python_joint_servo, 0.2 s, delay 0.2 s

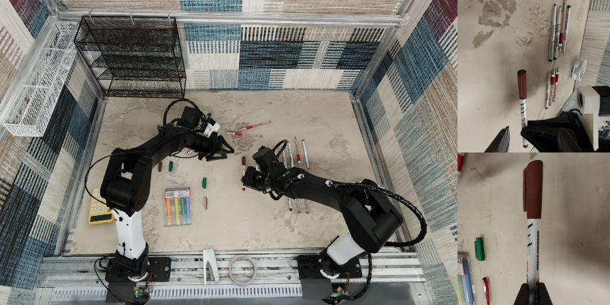R joints 40 90 46 -9 -8 52, 285 -45 61, 37 49 -79, -7 -83 -55, 9. L joints -22 112 79 -29 49 -35, 367 22 112, -1 -82 -58, 1 -58 82, 42. Camera -142 30 980, 51 -2 -86, -2 -100 1
right.servo_j([0.692, 1.572, 0.810, -0.152, -0.140, 0.911])
right.gripper.move(0.009)
left.servo_j([-0.379, 1.959, 1.385, -0.506, 0.859, -0.614])
left.gripper.move(0.042)

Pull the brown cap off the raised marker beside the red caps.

right.servo_j([0.699, 1.527, 0.821, -0.124, -0.163, 0.904])
right.gripper.move(0.000)
left.servo_j([-0.391, 1.998, 1.386, -0.426, 0.880, -0.650])
